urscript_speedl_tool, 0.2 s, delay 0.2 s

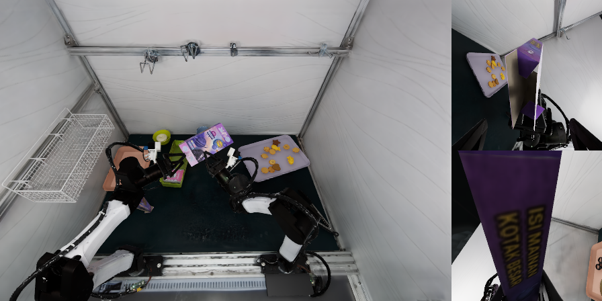R -70 609 470, -64 -38 67, -12 91 40, 26. L -167 600 438, 81 5 59, 27 -92 -30, 88. Camera 927, 1 78 63, 100 -1 0

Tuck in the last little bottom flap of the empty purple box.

speedl(in_tool([-0.004, -0.005, -0.001, 0.02, -0.04, 0.00]), a=5) # right
rq_move(199) # right
speedl(in_tool([-0.002, 0.000, -0.002, 0.01, 0.00, -0.01]), a=5) # left
rq_move(14) # left
